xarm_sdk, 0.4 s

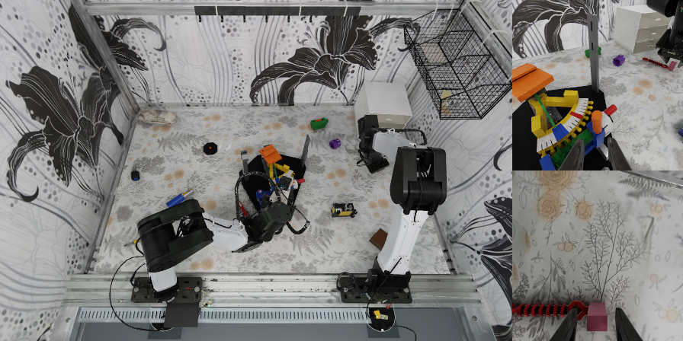R 422 -396 33, 15 -47 -87, -96 -30 -1, 36. L 279 -53 113, 86 -42 -30, -45 -90 0, 20. Camera -125 39 903, 52 1 -86, 0 -100 -1
right.set_servo_cartesian([422.5, -395.7, 32.5, -179.4, -30.0, -73.1])
right.set_gripper_position(331)
left.set_servo_cartesian([279.4, -53.0, 113.4, -179.4, -72.6, -27.0])
left.set_gripper_position(187)

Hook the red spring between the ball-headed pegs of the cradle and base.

right.set_servo_cartesian([422.0, -394.8, 31.3, -179.8, -29.5, -72.0])
right.set_gripper_position(285)
left.set_servo_cartesian([279.4, -53.0, 113.6, -179.5, -72.6, -26.9])
left.set_gripper_position(188)
